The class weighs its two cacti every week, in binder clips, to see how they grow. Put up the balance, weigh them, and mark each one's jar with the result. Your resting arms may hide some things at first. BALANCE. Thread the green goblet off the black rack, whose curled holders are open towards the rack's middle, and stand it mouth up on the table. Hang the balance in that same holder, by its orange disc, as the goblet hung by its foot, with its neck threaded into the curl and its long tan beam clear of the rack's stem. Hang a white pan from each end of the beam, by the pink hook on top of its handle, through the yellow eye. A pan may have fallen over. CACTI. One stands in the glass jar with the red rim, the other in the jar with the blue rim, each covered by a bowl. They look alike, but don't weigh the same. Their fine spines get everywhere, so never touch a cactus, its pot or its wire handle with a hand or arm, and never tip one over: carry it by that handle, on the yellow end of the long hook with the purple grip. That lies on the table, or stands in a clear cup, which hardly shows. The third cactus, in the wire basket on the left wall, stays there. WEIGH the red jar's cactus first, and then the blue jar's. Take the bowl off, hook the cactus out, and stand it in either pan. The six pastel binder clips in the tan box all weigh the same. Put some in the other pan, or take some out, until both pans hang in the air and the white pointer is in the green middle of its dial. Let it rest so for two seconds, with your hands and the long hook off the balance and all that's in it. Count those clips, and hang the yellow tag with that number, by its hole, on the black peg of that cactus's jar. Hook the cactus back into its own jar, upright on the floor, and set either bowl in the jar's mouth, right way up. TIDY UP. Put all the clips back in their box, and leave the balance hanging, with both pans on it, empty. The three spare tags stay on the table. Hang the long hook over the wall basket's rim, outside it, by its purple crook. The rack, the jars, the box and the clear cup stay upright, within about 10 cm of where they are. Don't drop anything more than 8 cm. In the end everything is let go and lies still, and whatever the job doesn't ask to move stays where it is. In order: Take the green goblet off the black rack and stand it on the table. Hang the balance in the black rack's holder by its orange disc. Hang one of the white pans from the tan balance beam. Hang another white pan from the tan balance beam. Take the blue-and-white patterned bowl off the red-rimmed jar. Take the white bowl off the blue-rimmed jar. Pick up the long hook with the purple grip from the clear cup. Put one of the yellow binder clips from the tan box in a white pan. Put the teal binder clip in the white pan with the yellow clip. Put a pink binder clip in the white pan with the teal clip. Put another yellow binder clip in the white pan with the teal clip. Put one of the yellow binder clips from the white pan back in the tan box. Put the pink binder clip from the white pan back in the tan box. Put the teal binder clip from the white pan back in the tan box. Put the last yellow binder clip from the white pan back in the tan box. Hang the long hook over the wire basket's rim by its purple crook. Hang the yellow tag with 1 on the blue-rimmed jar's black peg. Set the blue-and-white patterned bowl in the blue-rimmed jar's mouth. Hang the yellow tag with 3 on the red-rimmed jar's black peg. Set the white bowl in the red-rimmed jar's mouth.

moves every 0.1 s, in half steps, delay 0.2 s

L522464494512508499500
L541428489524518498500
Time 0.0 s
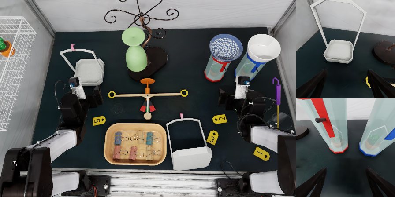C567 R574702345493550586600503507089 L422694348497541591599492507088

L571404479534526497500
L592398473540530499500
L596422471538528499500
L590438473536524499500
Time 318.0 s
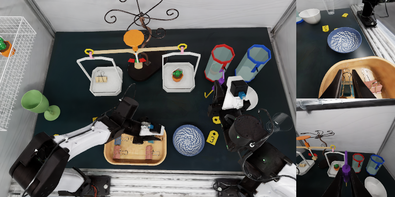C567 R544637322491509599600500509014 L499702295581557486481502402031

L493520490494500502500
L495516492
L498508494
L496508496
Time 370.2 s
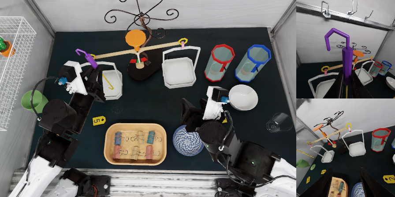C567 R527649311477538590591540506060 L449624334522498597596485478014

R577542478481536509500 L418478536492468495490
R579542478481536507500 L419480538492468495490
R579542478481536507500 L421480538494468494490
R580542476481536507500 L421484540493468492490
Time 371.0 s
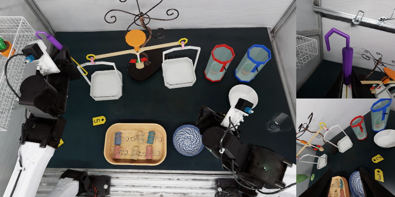C567 R541657305494551586581552475060 L425620347491502600598480510014

R582530474482536507500 L426494552505466492490
R580532470481534507500 L430498555507466491490
R578534468479532508500 L434498557513466491490
R574536468479530508500 L436500555515466491490
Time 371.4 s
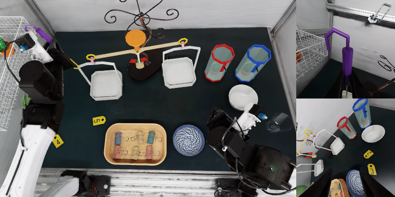C567 R551661303504557582572555458060 L415624356475506597594478525014

R579540462475534510500 L454490533514476493490
R585548458471536512500 L469476514514484497490
R591554453467540514500 L482462499514490497490
R590558449465540515500 L488462497512494499490
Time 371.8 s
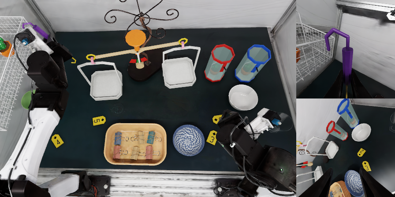C567 R560664300511565575558558442060 L409628363464505593590476536014

R582560448463538517500 L490470499508496499490
R574562446463534517500 L490476499506496500490
R566564447463532519500 L492480499506496500490
R558564448463528519500 L496490498
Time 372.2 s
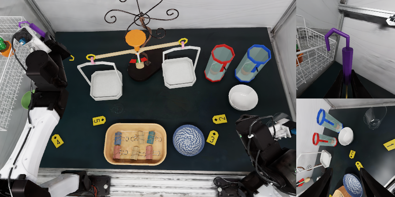C567 R574670296520575563533556424060 L408625363463501593589474537014

R550564448463526521500 L498500500
R544564451464524523500
R536564451462524525500
R531566454462522525500
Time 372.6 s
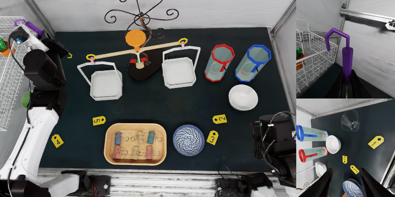C567 R587679291523586547504547412060 L407623363461500592589473537014

R525568456462522527500
R523568456464524527500
R519566460466528527500
R515564465468528526500
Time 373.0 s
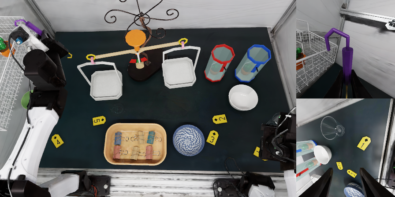C567 R593688287517594528483531407060 L407623363461500592589473537014

R508544473477518520500
R506540475481520517500
R502538476481520515500
R502540474481522515500
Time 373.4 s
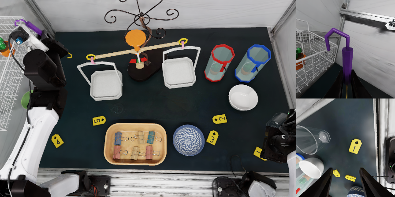C567 R596695285511598517470519407060 L407623363461500592589473537014

R500530474483518513500
R498526474485516511500
R498520474485514511500
R496524472483516511500
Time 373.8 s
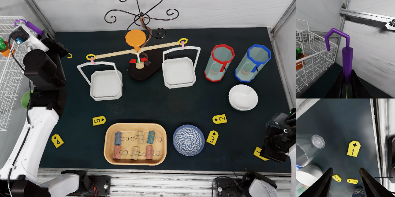C567 R598700285506599511460513409060 L407623363461500592589473537014

R496524470483516511500
R494522470483514511500
R496522470483514511500
R494520470483512511500
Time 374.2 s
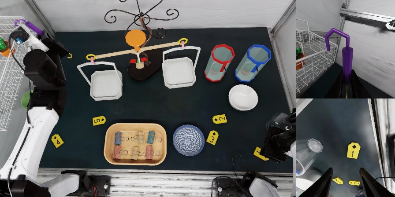C567 R599702285504600508455508411060 L407624363461500592589473537014

R492514473487510509500
R488508473488506507500
R488506471488504505500
R486506471488504507500
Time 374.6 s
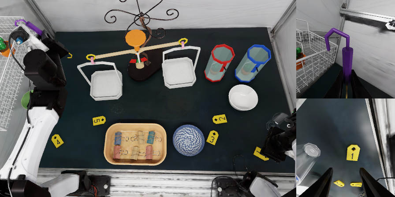C567 R600704285502600505451506413060 L407624363461500592589473537014

R488506471488504507500
R488504473488504505500
R488502477490502505500
R493500484492500503500
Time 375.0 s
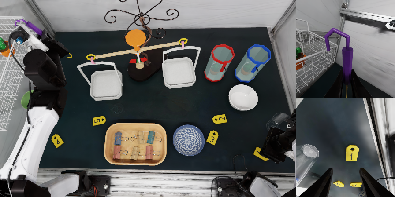C567 R599705283501600503450503413060 L407624363461500592589473537014

R497500490
R500500496
hold
hold
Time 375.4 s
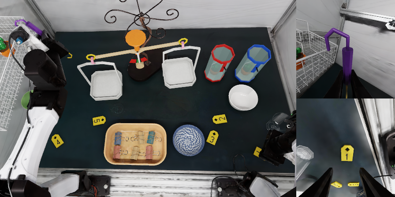C567 R598705281499600500450499414060 L407624363461500592589473537014

hold
R502512500502502498500 L492504497
R502526500 L481506493
R502536500502506500500 L473508488498500498490
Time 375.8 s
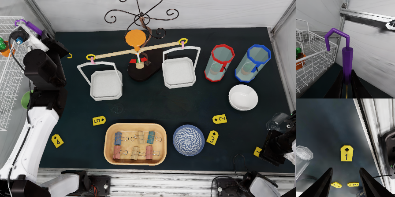C567 R598705281499600500450499414060 L407624363461500592589473538014

R506536506504506498500 L477510488
R509526511506504498500 L489508489
R511522513506504496500 L493506486
R511518515506504496500 L493504484
